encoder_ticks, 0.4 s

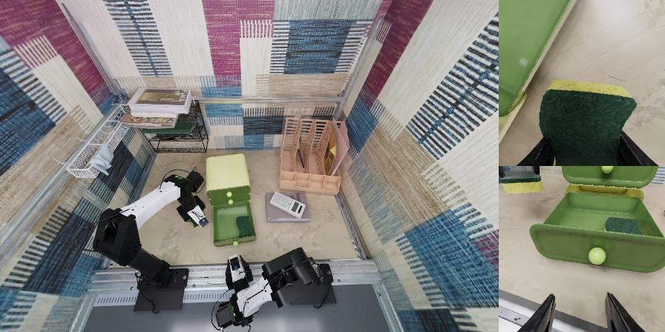R joints 111 114 53 -42 70 103, 51 5 52, 90 27 -34, 29 -96 1, 46. L joints -24 91 68 -69 2 113, 237 191 99, -7 -2 -100, -68 74 3, 57. Camera -123 -54 893, 63 -2 -77, -3 -100 0
3316,3343,2653,1568,2843,3215,46,1773,3083,2818,1265,2066,3336,57

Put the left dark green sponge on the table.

3316,3343,2653,1568,2843,3215,46,1873,3130,2827,1328,2045,3325,52
